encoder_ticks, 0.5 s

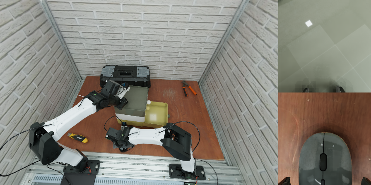R joints 75 113 77 -41 11 66, 138 78 38, 23 16 -96, 15 -98 -12, 74. L joints -33 84 75 -40 2 2, 334 82 223, 53 -38 -75, -58 -81 0, 31. Camera -123 -25 859, 64 2 -77, 4 -100 1
2903,3330,2921,1576,2171,2794,74,1677,3004,2898,1598,2069,2071,31

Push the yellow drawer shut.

2853,3012,2628,1669,2215,2647,76,1678,3014,2887,1570,2067,2073,30
